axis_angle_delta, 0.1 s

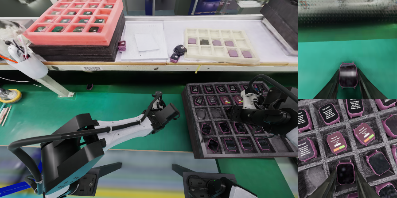R 303 -423 105, 47 -12 -88, -24 -97 1, 39. L 373 -66 14, 75 1 -66, -1 -100 -2, 39. Camera 119 -40 565, 48 3 -88, 3 -100 -2

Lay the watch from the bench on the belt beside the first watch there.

right position: 0.0 0.0 2.1; rotation: -0.38 -0.93 0.01 3.8; gripper: 3.4
left position: 0.1 -0.3 1.4; rotation: -0.81 -0.58 0.00 1.8; gripper: 3.4
